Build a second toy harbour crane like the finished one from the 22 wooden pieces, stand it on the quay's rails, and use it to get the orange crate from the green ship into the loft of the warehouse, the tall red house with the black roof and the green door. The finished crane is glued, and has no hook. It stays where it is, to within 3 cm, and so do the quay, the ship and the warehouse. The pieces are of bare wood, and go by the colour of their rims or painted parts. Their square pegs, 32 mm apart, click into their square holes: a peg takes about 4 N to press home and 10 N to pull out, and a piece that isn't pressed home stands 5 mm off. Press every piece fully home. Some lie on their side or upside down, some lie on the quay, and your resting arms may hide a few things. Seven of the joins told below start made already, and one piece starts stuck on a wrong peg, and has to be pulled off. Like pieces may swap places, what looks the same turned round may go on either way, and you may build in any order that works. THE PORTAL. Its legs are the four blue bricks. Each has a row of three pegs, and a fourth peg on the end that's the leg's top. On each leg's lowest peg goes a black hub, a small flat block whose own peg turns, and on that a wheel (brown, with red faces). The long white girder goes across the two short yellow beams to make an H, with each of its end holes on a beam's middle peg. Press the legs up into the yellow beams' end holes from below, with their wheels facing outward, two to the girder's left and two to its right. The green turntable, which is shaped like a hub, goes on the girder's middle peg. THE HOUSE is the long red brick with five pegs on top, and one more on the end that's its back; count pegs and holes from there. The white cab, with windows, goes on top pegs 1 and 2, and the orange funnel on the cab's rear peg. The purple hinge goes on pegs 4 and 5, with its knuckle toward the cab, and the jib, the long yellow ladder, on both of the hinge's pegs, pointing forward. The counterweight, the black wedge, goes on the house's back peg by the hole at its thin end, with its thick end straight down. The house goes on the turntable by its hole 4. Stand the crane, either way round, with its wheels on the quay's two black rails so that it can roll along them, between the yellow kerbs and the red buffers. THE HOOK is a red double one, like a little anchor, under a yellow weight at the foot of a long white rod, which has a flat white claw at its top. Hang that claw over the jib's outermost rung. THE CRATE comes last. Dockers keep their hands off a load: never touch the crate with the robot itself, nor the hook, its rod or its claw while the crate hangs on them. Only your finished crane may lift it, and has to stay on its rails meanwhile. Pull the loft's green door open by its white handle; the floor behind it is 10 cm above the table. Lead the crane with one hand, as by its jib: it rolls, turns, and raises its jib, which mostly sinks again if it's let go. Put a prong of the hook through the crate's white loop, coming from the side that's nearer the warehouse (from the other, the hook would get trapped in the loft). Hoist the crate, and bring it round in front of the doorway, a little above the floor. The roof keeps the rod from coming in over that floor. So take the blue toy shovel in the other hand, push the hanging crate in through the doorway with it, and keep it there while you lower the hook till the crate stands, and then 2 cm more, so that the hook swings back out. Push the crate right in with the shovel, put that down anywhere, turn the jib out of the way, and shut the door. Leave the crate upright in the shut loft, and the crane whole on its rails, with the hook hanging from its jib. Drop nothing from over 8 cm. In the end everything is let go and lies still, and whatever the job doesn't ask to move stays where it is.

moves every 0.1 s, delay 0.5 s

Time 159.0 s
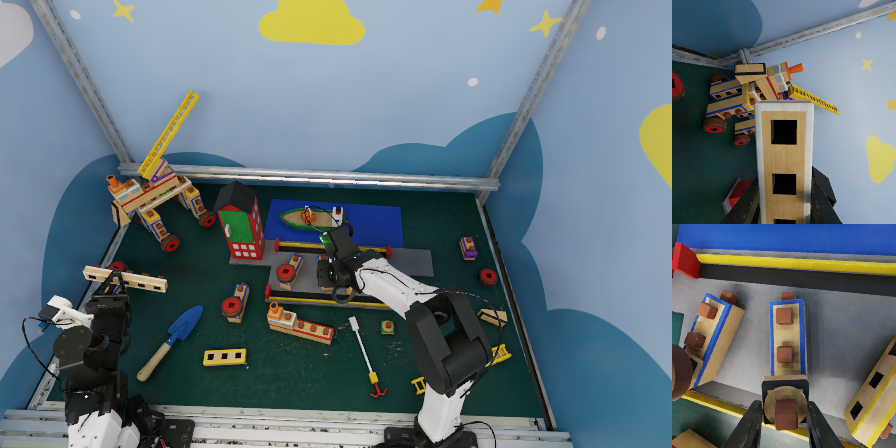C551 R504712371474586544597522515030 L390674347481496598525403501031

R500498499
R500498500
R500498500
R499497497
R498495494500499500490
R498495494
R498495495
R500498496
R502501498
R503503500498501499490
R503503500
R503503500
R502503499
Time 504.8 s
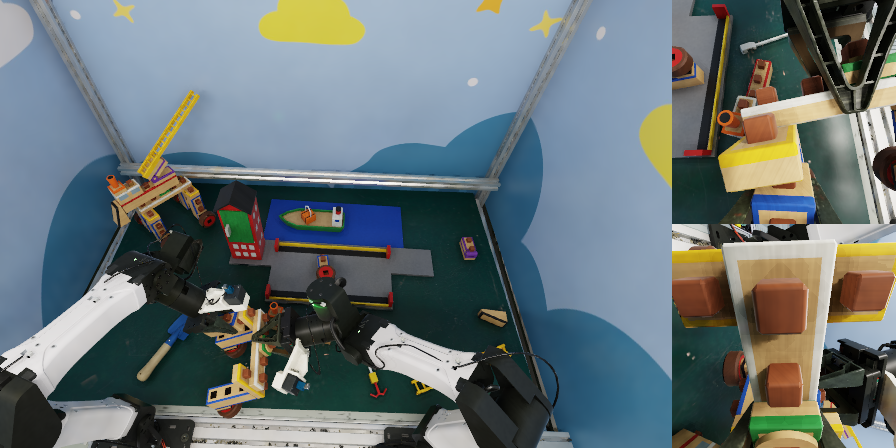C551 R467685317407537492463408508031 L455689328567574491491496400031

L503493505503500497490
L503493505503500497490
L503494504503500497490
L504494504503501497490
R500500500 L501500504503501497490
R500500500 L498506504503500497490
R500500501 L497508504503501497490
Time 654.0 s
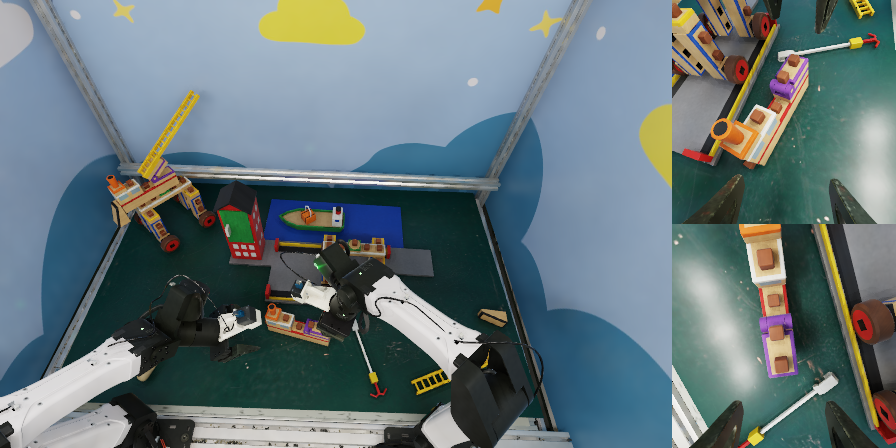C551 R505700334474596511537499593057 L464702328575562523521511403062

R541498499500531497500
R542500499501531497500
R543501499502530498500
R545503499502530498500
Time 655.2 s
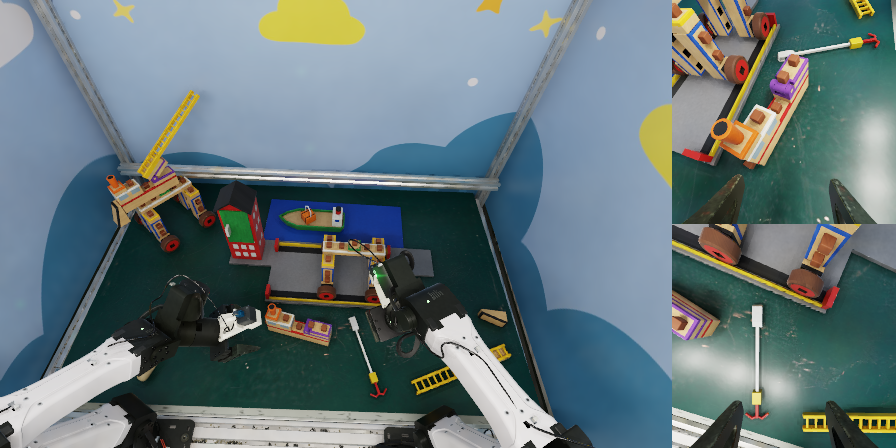C551 R538691330492593535595496531057 L464702328575562523521511403062

R542509499502528498500
R540509500503528498500
R539509500503528497500
R537508500503528497500
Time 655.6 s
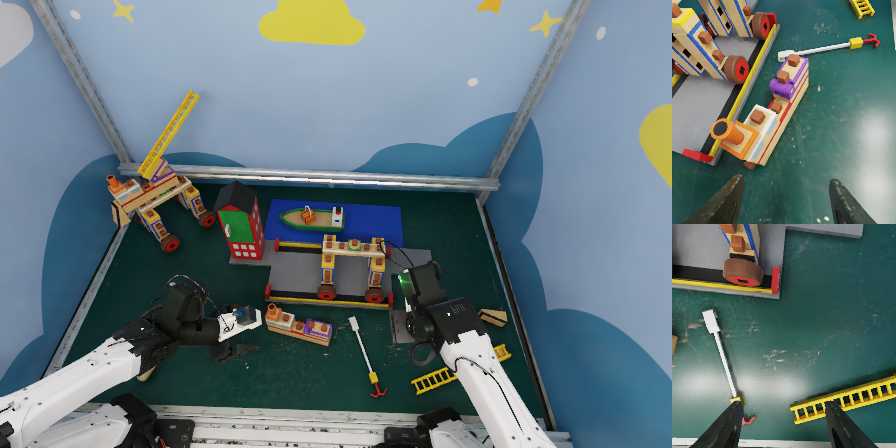C551 R549693329501593538600496506057 L464702328575562523521511403062

R537507500503529497500
R536507500503529497500
R536507500503529497500
R535508499503529497500
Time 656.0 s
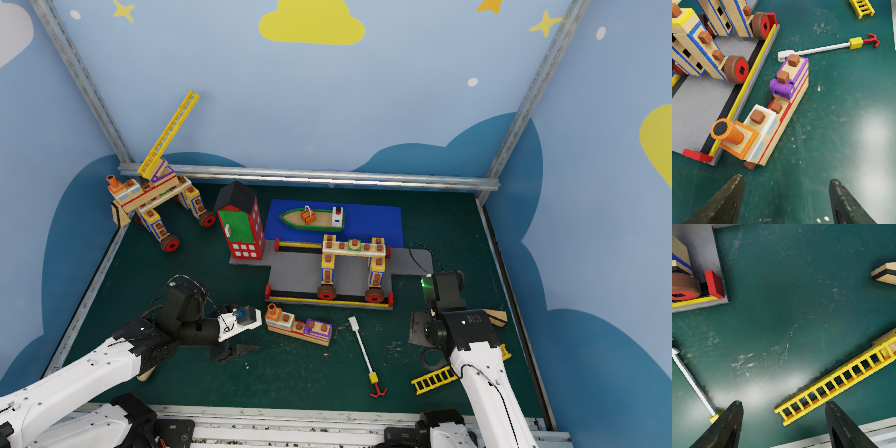C551 R562697326513592536597496475057 L464702328575562523521511403062

R535509498503529497500
R534510498503529497500
R534510497503530497500
R533512498503530497500
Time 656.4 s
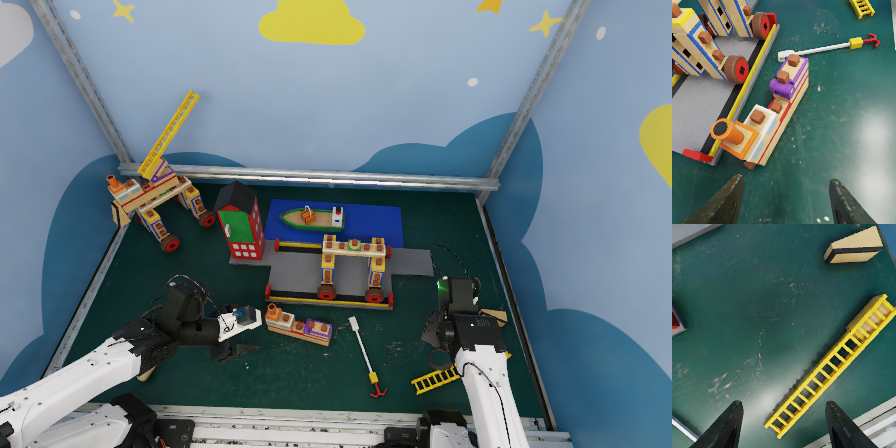C551 R571700324523591533586497449057 L464702328575562523521511403062

R534513497503530497500
R532515497502527496500
R529515498502523496500
R526514499502519496500
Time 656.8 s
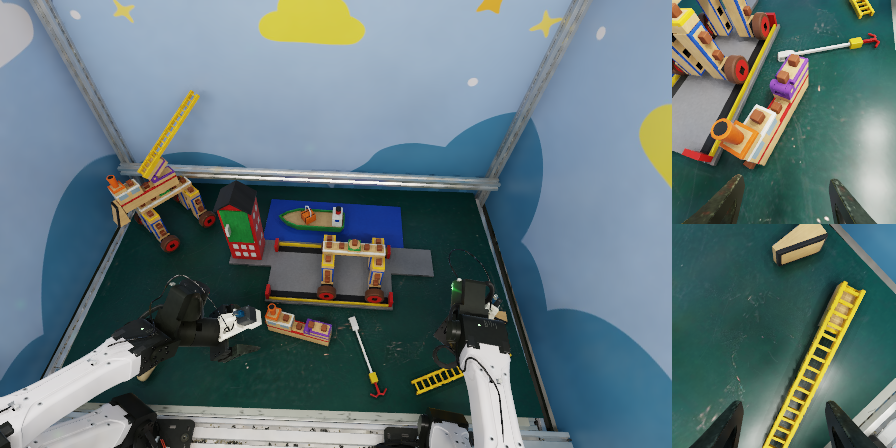C551 R579703322531591528569498428057 L464702328575562523521511403062

R521509500501514496500
R518508501501509496500
R516508501500506496500
R515509499499504496500
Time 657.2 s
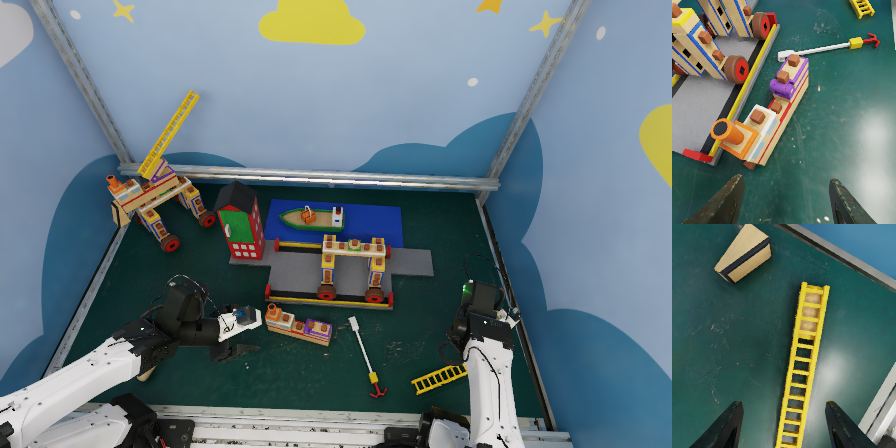C551 R587707321537591520547500412057 L464702328575562523521511403062

R514509499498503496500
R514508500498502496500
R514509500498502497500
R513508499498501497500
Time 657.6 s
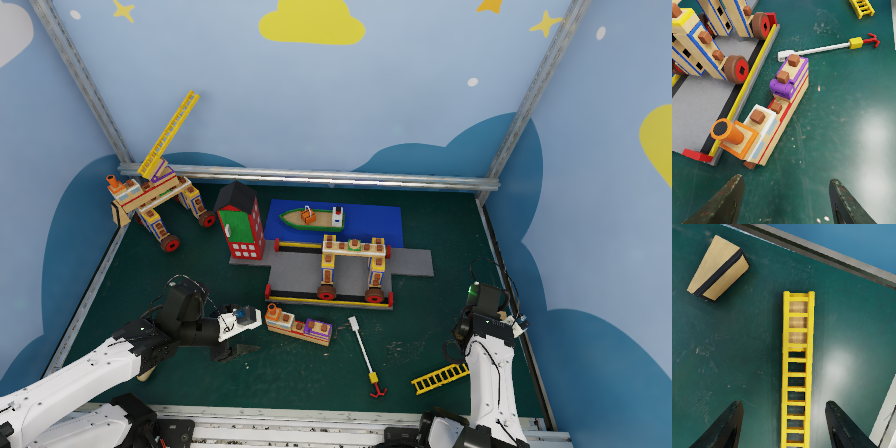C551 R590711321540590518537502407057 L464702328575562523521511403062

R510505499498500497500
R508503500498500497500
R507502500498500498500
R506502499497500498500
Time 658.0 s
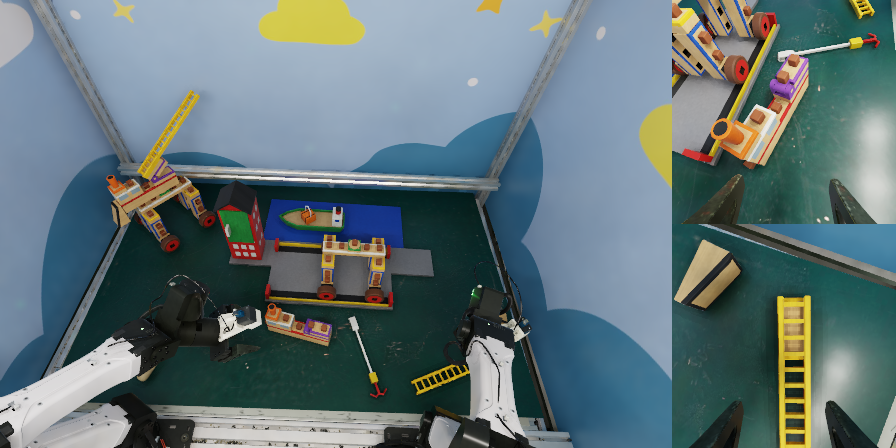C551 R592713320541590517534503406057 L464702328575562523521511403062

R506502498497500498500
R506502498497500498500
R506502498497501498500
R506503498497501498500
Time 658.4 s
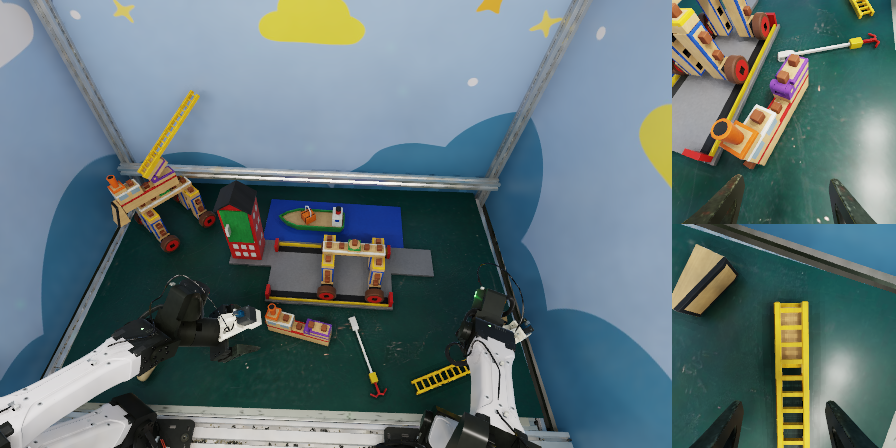C551 R594714321542589518534503406057 L464702328575562523521511403062

R506502498497501498500
R506502498497501498500
R506502498497501498500
R506502498497501498500
R506502498497501498500
R506501499498501498500
R505499499
R504498500
R503499500
R503499500
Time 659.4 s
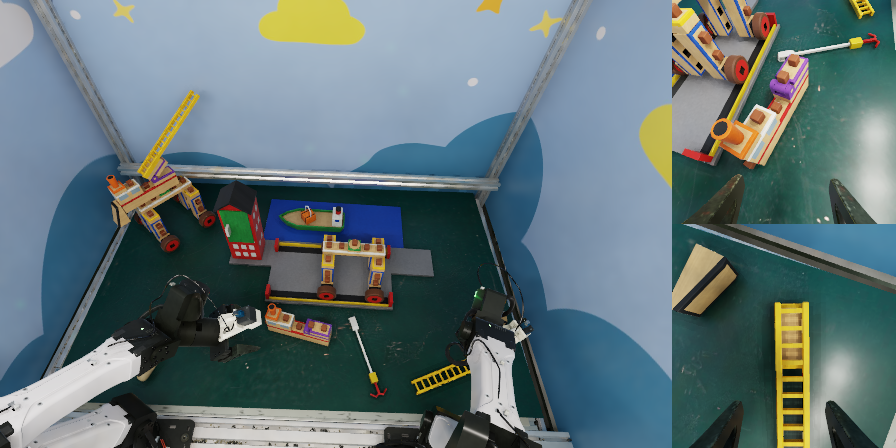C551 R594715320542589517534502406057 L464702328575562523521511403062

R503499500
R502499499
R502499499
R502499499
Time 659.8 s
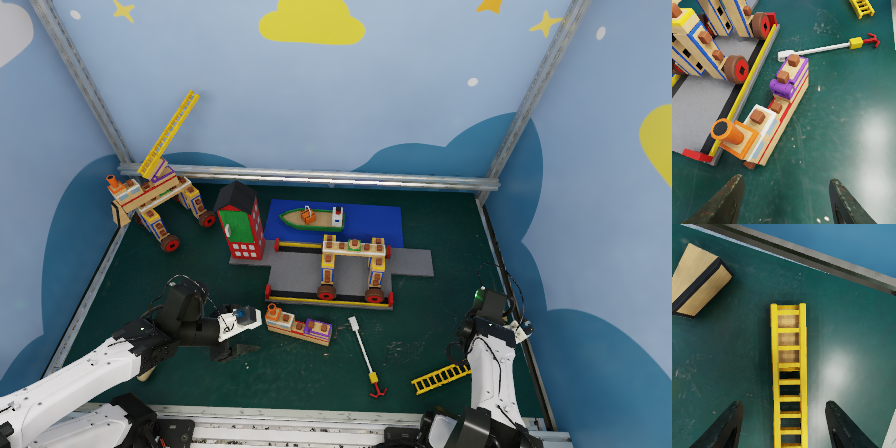C551 R595715320542589516534501406057 L464702328575562523521511403062

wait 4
R505507501
R509515502
R508515502
R507516503500499501500
R506513506
R506514506
R503514506
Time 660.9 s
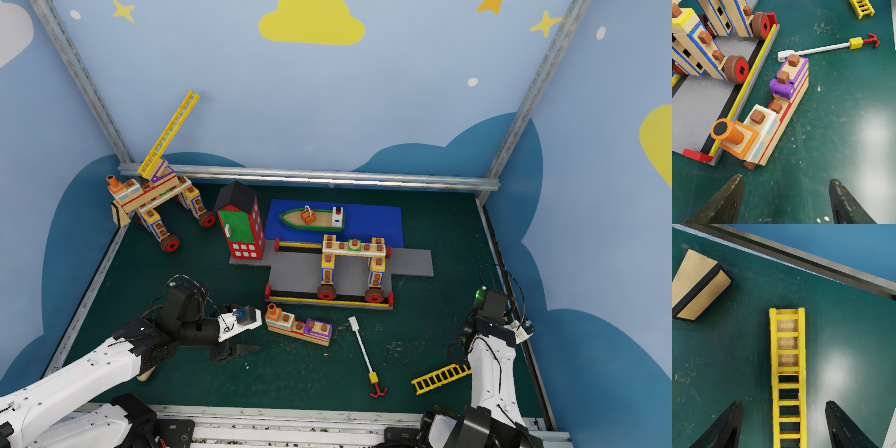C551 R596716320543589515533500406057 L464702328575562523521511403062

R502511507502499502500
R502510507503499502500
R500508506502499502500
R500509505502498502500
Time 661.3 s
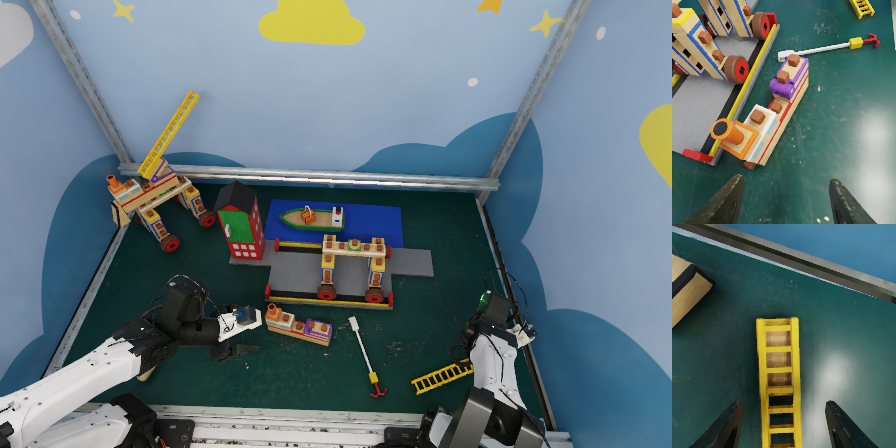C551 R599721320544589513532498405057 L464702328575562523521511403062

R500509505502498502500
R499509504502498502500
R498507504
R497504504
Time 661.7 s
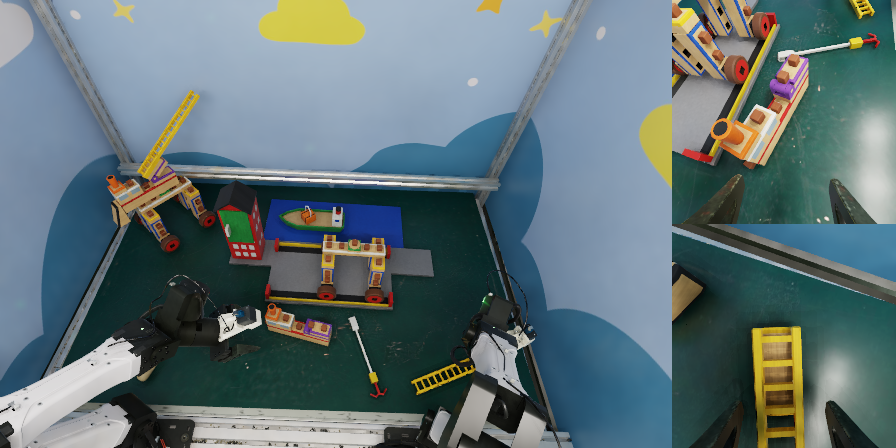C551 R601724320544589513532498405057 L464702328575562523521511403062

R497503503
R496503502
R496504502
R496504501
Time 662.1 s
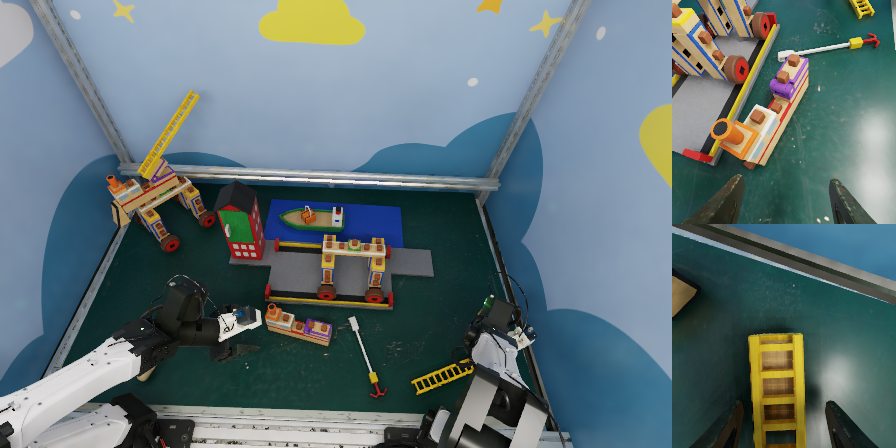C551 R602726321544589513532498405057 L464702328575562523521511403062

R496504501
R495504501
R495503501
R495503501
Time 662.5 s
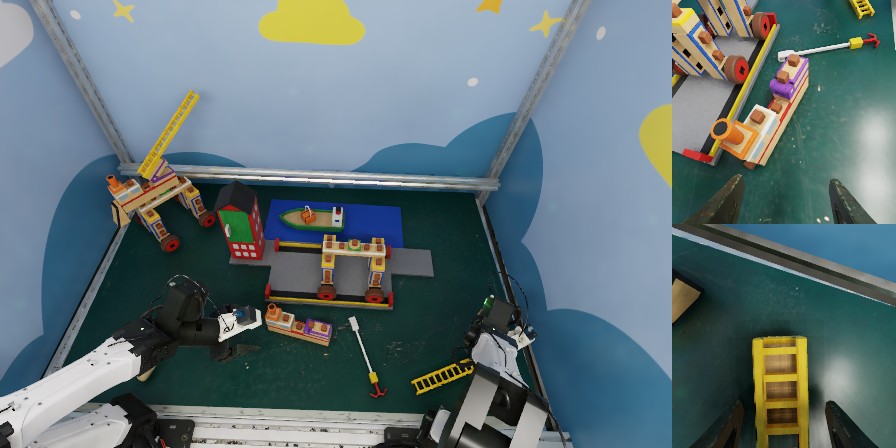C551 R602726321544588514533499405057 L464702328575562523521511403062

R495503501
R495503501
R495503502
R494504501500499503500
R493505502500499504500
R494504501500500503500
R495504500
R498501500
R500500500500501500500
R500500500500501500460
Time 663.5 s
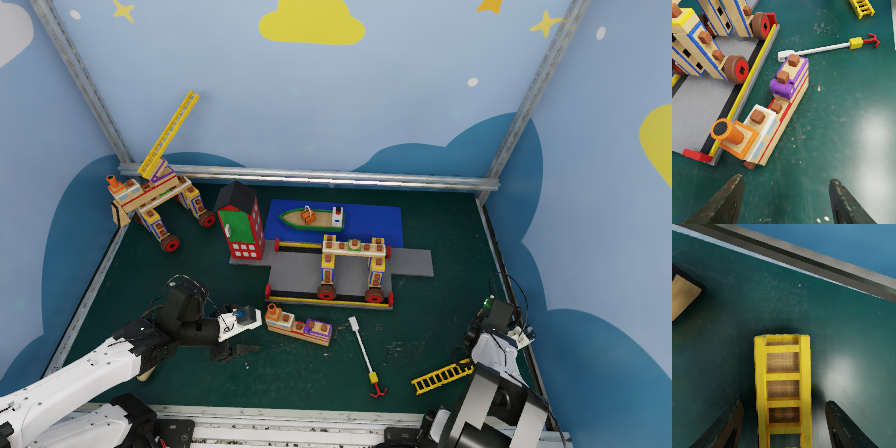C551 R602726322543589515533500406057 L464702328575562523521511403062

R500499500500500500460
R500500500500500500462
R500500500500500500470
R499500500500500500470
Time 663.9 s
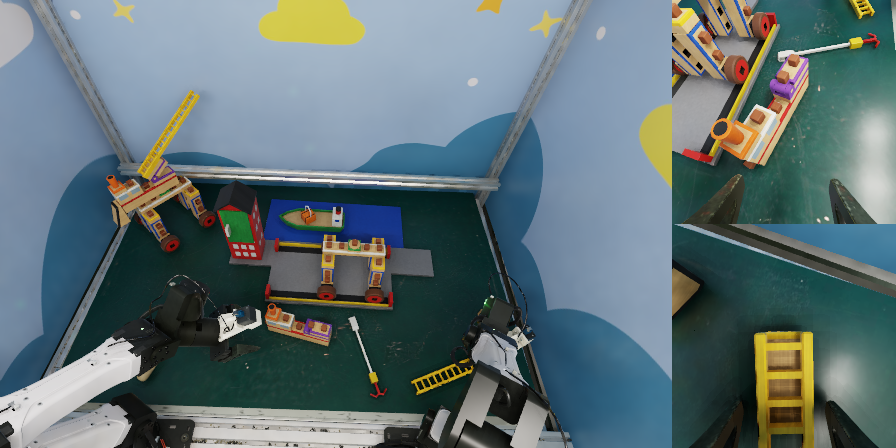C551 R601727322542589515533500406057 L464702328575562523521511403062

R499500500500500500470
hold
hold
hold
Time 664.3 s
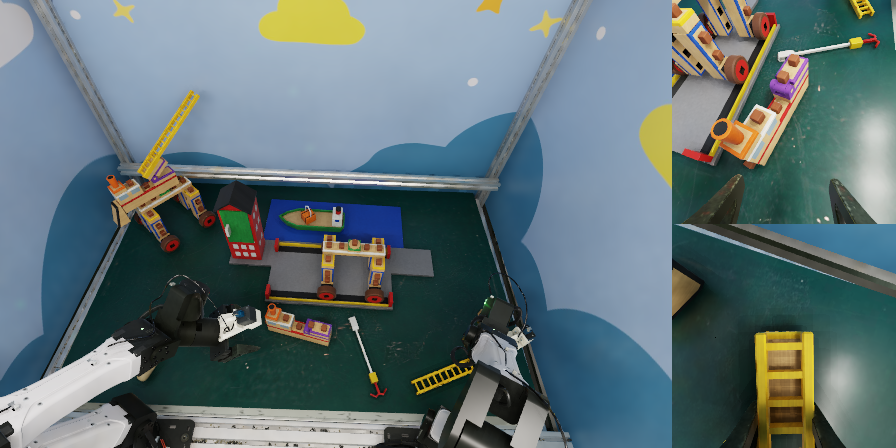C551 R601727322542589515533500406031 L464702328575562523521511403062

hold
R497488500
R494476500
R486462505499496502490
R482450512500493503490
R475452518498488507490
R468461517494484511490
R462470516491481514490
R459475515490479514490
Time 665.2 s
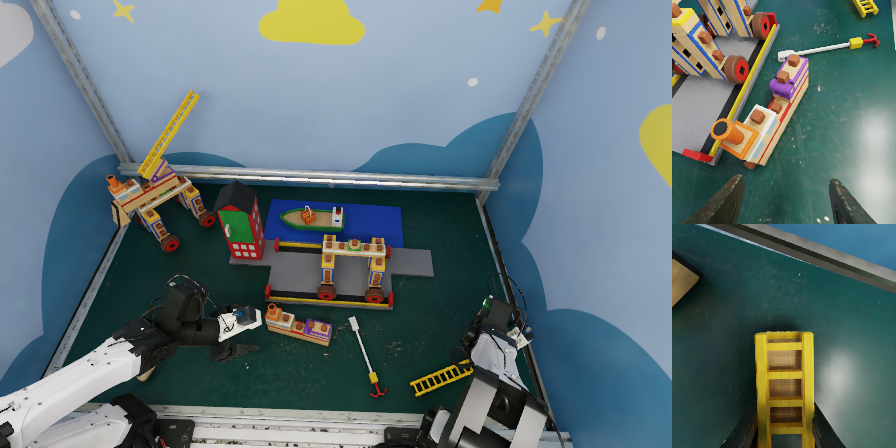C551 R600725321541590515535499406031 L464702328575562523521511403062

R458478514490477514490
R457478514491476513490
R470484508493483510490
R469484507493482509490
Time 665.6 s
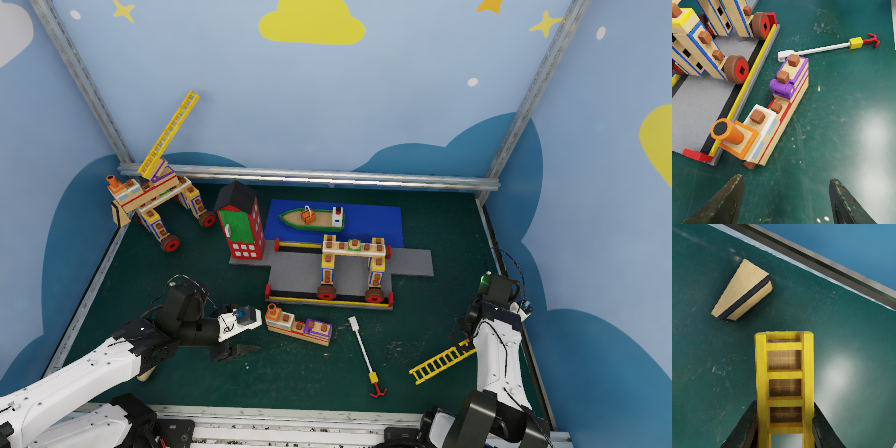C551 R594710329536591521546502411031 L464702328575562523521511403062

R466484506493480509490
R459481510493476508490
R456480510494474508490
R457482505494474506490
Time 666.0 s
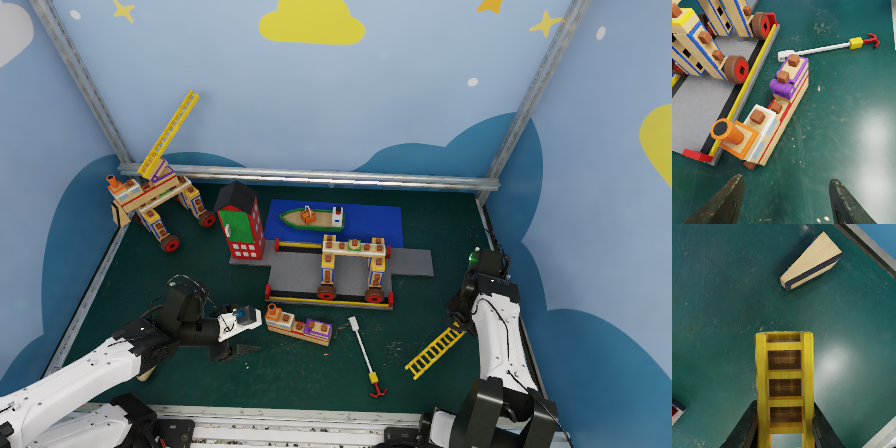C551 R583703336520596520564503424031 L464702328575562523521511403062

R458484501495474505490
R459486498495474504490
R460488497496474503490
R460489496496473503490
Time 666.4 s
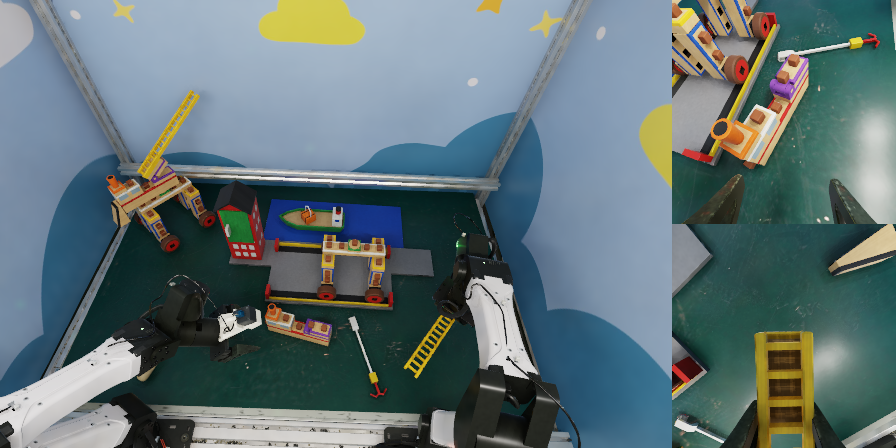C551 R574699340509598518578504438031 L464702328575562523521511403062

R461490495497473502490
R461491494497473502490
R461492493497473502490
R460494492496474504490
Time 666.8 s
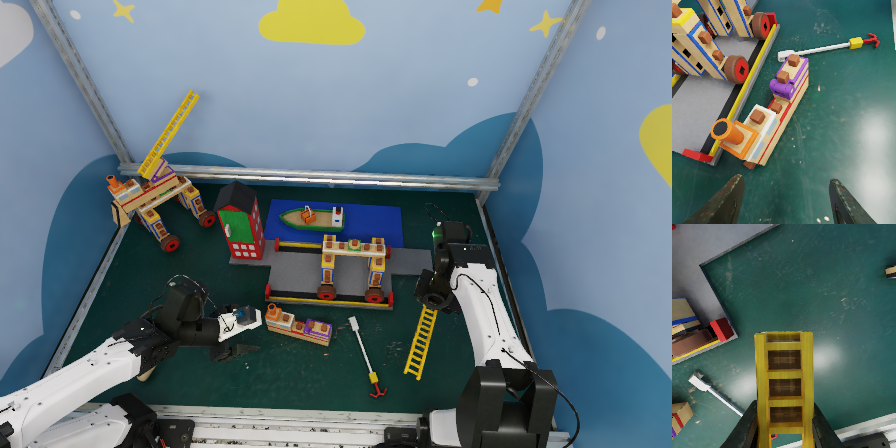C551 R561695343502599517592505461031 L464702328575562523521511403062

R460495492495474505490
R463496491494475507490
R465497491493475508490
R468497491494474508490
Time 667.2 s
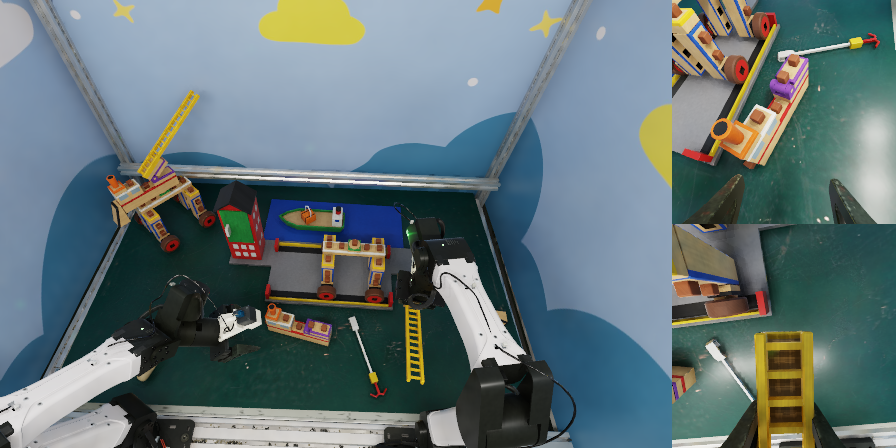C551 R550693342497599514599505487031 L464702328575562523521511403062

R469496491494473508490
R470494491495472508490
R471493491496472507490
R472493490497471507490
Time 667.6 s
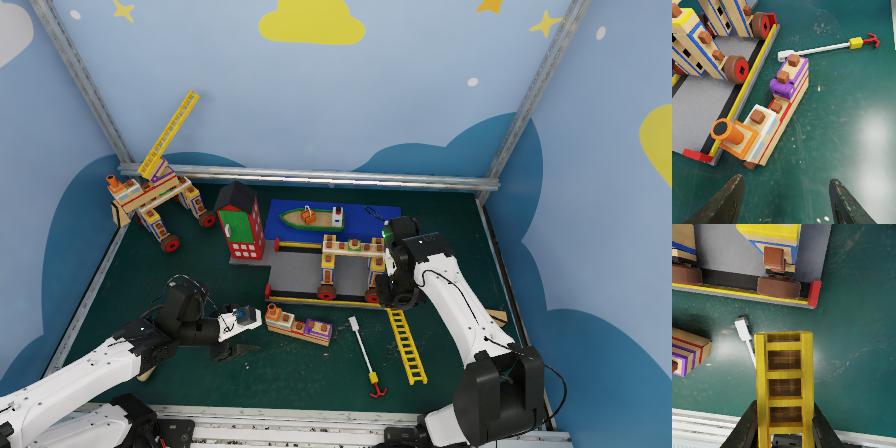C551 R538693341491599509599508512031 L464702328575562523521511403062

R472493489497471507490
R473493490497471506490
R473494490498471506490
R473494490498471506490
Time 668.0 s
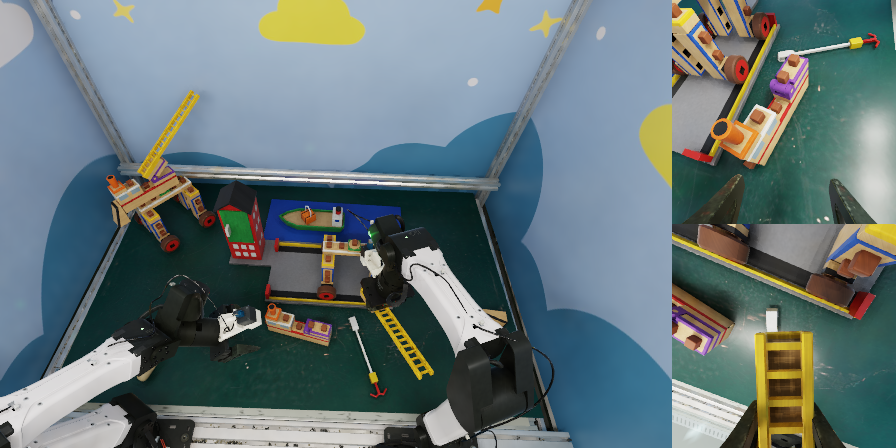C551 R530694341484599502592514536031 L464702328575562523521511403062

R474495489498471506490
R474495489498472506490
R474496489497472506490
R473499489497472506490
